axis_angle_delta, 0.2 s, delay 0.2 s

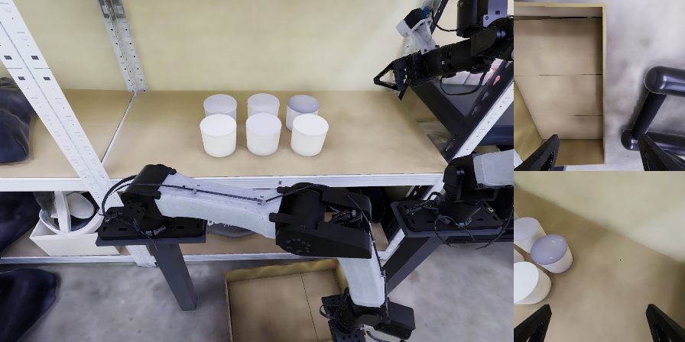R 290 -232 669, 68 43 -60, 53 -85 0, 93. L -140 -99 195, 2 4 -100, -100 -7 -2, 80. Camera -314 133 970, 69 -6 -72, -5 -100 3

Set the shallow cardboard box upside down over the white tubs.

right position: 0.0 0.0 0.0; rotation: 0.55 0.83 -0.07 0.1; gripper: 9.5
left position: -0.8 1.3 -7.1; rotation: -0.90 0.24 0.36 2.3; gripper: 4.4
